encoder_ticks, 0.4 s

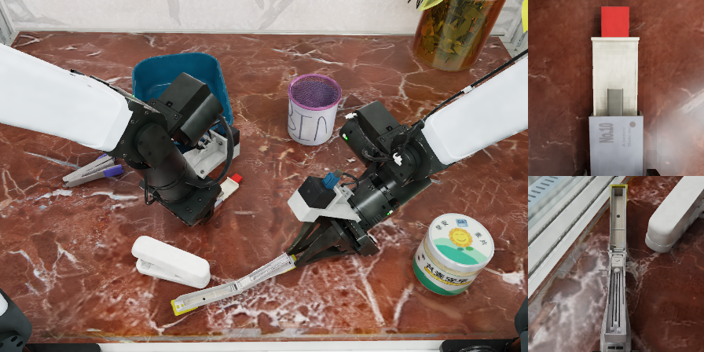R joints 33 100 38 -15 -58 -73, 144 -39 47, -37 77 -51, 91 42 -3, 17. L joints -39 92 43 -22 0 0, 241 107 18, 24 -21 -95, -64 -77 1, 34. Camera -164 24 571, 65 -2 -76, -1 -100 2
2426,3183,2475,1872,1388,1216,17,1601,3093,2537,1794,2051,2052,34

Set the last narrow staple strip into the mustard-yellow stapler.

2444,3284,2475,2011,1367,1243,0,1601,3093,2537,1794,2050,2052,25
